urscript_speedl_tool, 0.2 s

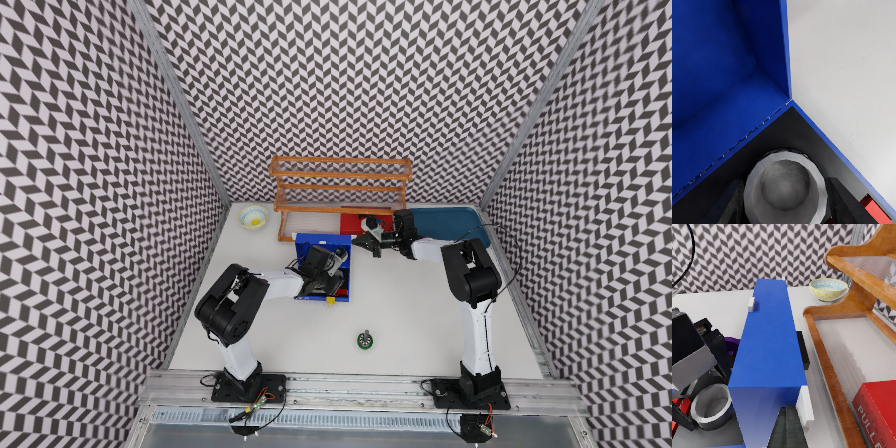R 57 787 575, -96 25 12, 13 1 99, 0. L -14 866 483, 44 77 47, 73 0 -69, 58. Camera 908, -1 77 64, 100 1 0

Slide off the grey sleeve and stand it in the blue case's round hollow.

speedl(in_tool([0.000, 0.000, 0.000, 0.00, 0.00, 0.00]), a=5) # right
rq_move(255) # right
speedl(in_tool([0.014, -0.001, -0.037, 0.00, 0.01, 0.01]), a=5) # left
rq_move(76) # left
